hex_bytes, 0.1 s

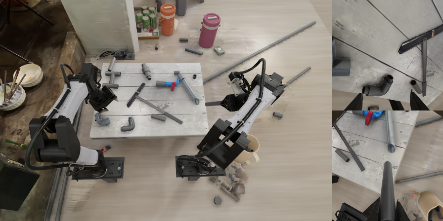R 258 688 405, -36 84 41, 91 23 33, 21. L -242 778 445, 28 94 19, 71 -34 61, 57. Camera 1177, 1 88 47, 100 -2 0

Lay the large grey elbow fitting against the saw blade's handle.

7858747ED7C27E58C1E988387557F27ED8778825DF
